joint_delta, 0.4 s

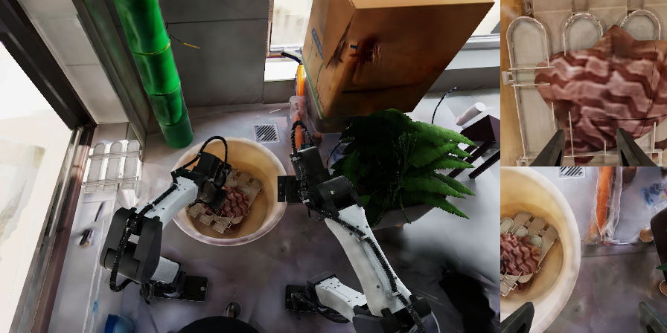R joints 28 64 75 -68 11 18, 248 -128 263, 55 6 -83, 11 -99 0, 94. L joints -15 82 49 -39 5 10, 281 126 72, 28 -17 -95, -45 -89 3, 46. Camera -149 -14 961, 54 4 -84, 9 -100 1

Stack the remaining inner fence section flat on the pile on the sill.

R500500500500500500501 L484513491525476480499
